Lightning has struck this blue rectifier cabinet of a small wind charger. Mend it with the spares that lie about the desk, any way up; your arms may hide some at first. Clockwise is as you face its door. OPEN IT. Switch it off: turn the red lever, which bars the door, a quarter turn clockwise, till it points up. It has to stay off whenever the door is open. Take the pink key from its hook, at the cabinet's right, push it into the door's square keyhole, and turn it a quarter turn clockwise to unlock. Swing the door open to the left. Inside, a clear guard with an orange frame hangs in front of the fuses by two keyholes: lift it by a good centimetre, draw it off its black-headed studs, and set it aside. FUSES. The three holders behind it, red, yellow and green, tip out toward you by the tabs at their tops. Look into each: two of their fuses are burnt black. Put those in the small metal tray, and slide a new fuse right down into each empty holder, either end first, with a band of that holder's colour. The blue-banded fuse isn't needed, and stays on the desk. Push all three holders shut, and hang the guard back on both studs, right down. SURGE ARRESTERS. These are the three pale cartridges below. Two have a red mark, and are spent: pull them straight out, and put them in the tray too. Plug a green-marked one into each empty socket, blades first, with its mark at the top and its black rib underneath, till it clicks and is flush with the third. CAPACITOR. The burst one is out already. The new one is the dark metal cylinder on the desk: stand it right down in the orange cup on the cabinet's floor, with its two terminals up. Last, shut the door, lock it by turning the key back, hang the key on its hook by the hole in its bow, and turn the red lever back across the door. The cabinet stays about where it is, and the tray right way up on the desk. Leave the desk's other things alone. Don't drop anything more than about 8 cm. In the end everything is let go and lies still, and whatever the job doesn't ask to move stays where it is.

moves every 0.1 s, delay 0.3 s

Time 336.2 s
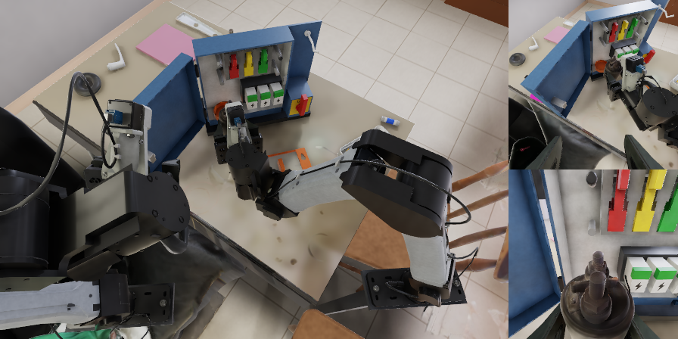C562 R487642360474508596597498526050 L464598307511557581599498487060

R494505521
R493512519
R492522514499498497490
R491532509498497495490
R491535506498497494490
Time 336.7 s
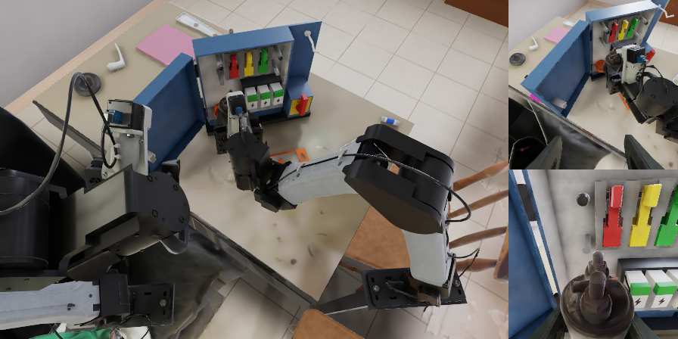C562 R487637365476505597597502524050 L464598307511557581599498487060

R492532506498497495490
R493529506498498495490
R493527506499498496490
R494528506499498496490
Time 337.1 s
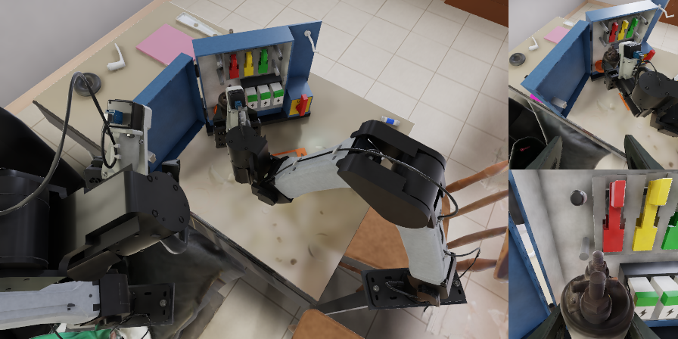C562 R486639369476505597597503524050 L464598307511557581599498487060

R494528503498498495490
R495527501498498494490
R495524500498498495490
R495524500498498495490
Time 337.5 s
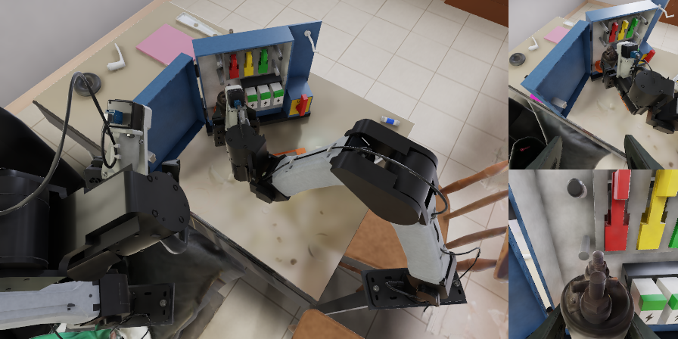C562 R485640371476504597597504524050 L464598307511557581599498487060

R496525500498498495490
R496525500498498495490
R497522499498499495490
R498513499499499497490
R499503499
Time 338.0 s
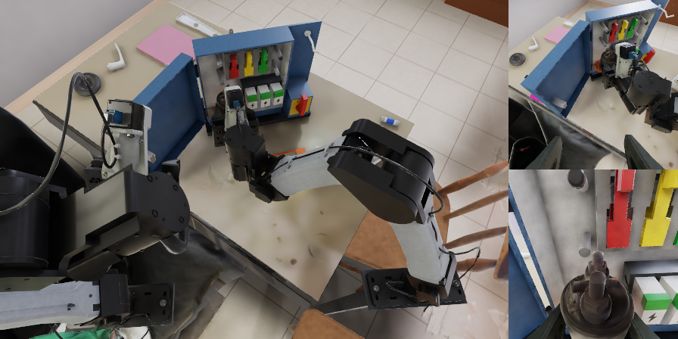C562 R484642371475505597597503525050 L464598307511557581599498487060

hold
hold
R499499503
R498499506
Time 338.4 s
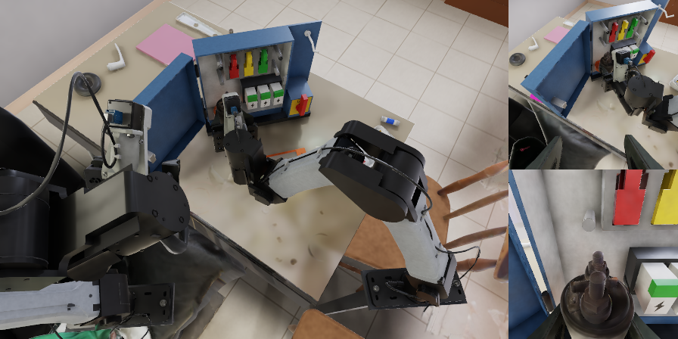C562 R484647371474507596597500526050 L464598307511557581599498487060

R498499507
R499500508
R500502509
R499503508
R499503508
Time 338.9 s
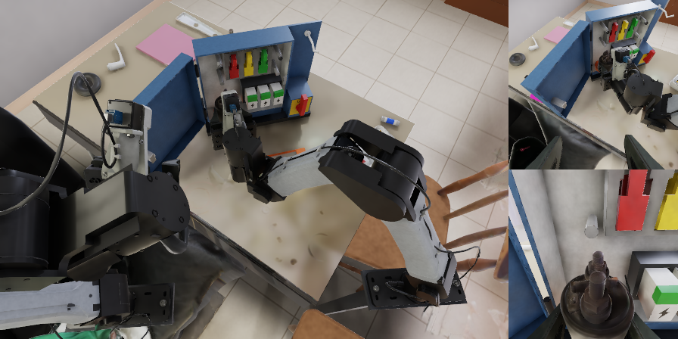C562 R483646372474506596597501526050 L464598307511557581599498487060

R498503508
R499502507
R499502508
R499502509
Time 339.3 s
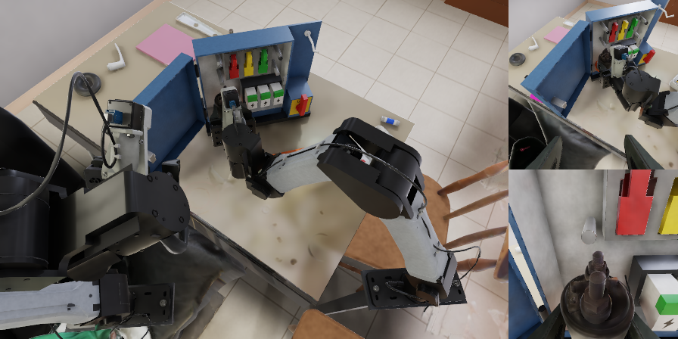C562 R483646375474506596597501526050 L464598307511557581599498487060

R499502509
R499502509
R498502509
R498502507
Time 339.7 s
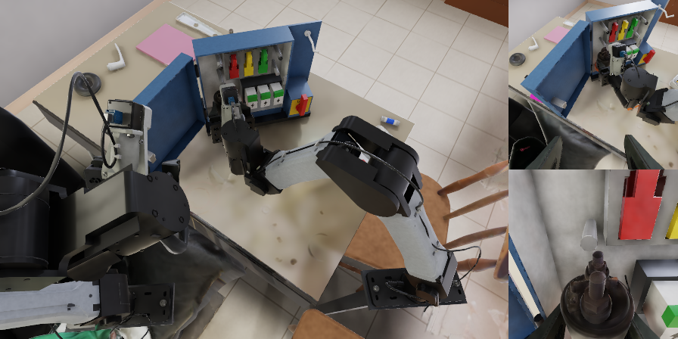C562 R482646377474506596597501526050 L464598307511557581599498487060

R499502505
R500502503
R500501502
R500502502
